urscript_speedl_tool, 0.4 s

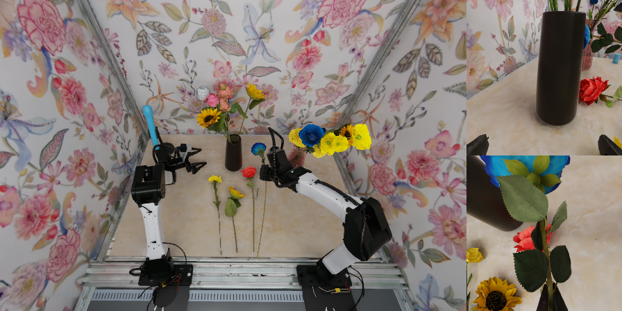R 152 735 508, -24 74 63, 96 26 5, 3. L -154 769 621, 93 0 36, 36 -2 -93, 93. Camera 881, 1 77 63, 100 -1 0

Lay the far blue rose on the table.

speedl(in_tool([-0.033, 0.055, 0.090, 0.36, -0.31, 0.06]), a=5) # right
rq_move(255) # right
speedl(in_tool([0.000, 0.000, 0.000, 0.00, 0.00, 0.00]), a=5) # left
rq_move(0) # left
